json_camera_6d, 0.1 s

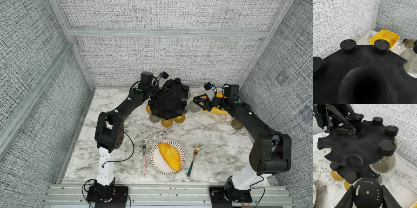R 237 -25 860, -73 -15 67, 60 -61 52, 41. L 72 -91 905, 78 -12 61, 53 64 -55, 37. Camera 888, 0 -63 -77
{"right": {"position": [0.237, -0.025, 0.860], "rotation": [-0.332, -0.776, -0.536, 0.596, -0.613, 0.519], "gripper": 0.041}, "left": {"position": [0.072, -0.091, 0.905], "rotation": [0.322, -0.756, -0.570, 0.531, 0.643, -0.553], "gripper": 0.037}}

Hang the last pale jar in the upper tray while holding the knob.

{"right": {"position": [0.220, -0.015, 0.845], "rotation": [-0.333, -0.773, -0.539, 0.567, -0.621, 0.541], "gripper": 0.035}, "left": {"position": [0.071, -0.091, 0.908], "rotation": [0.324, -0.759, -0.564, 0.549, 0.637, -0.542], "gripper": 0.032}}
